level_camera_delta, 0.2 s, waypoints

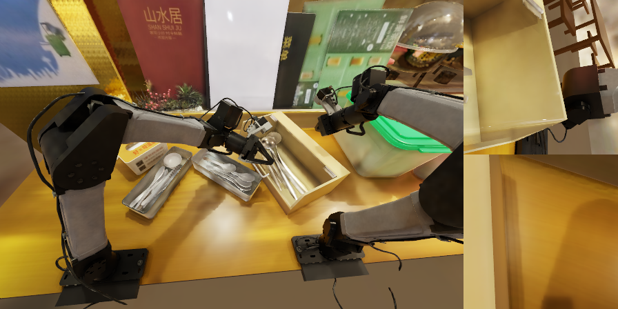R 332 373 459, -12 80 58, 93 -11 35, 0. L 126 377 302, 89 26 -37, 5 -87 -50, 0. Camera 543, 2 76 65, 100 -3 0

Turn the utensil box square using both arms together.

R484494562495496483500 L500500500500500500500
